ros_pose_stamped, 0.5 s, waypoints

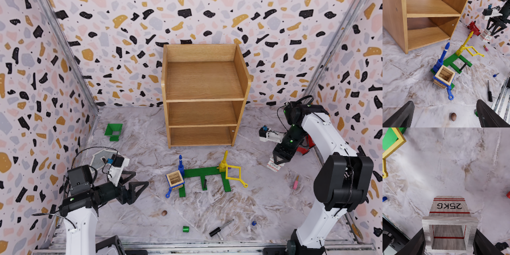R 330 -304 151, -5 10 -99, 78 -61 -10, 55. L 218 232 193, 57 -73 -38, -64 -68 35, 76. Camera -127 69 883, 64 -3 -77, -2 -100 2
right_pose: {position: {x: 0.3298, y: -0.3038, z: 0.1509}, orientation: {x: -0.898, y: -0.436, z: 0.003, w: 0.055}}
right_gripper: {position: 0.0554}
left_pose: {position: {x: 0.2180, y: 0.2317, z: 0.1935}, orientation: {x: 0.803, y: -0.213, z: 0.443, w: 0.336}}
left_gripper: {position: 0.0764}

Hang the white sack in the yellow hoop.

right_pose: {position: {x: 0.3111, y: -0.1294, z: 0.1605}, orientation: {x: -0.760, y: -0.649, z: -0.029, w: 0.000}}
right_gripper: {position: 0.0437}
left_pose: {position: {x: 0.2179, y: 0.2316, z: 0.1932}, orientation: {x: 0.803, y: -0.213, z: 0.443, w: 0.336}}
left_gripper: {position: 0.0767}
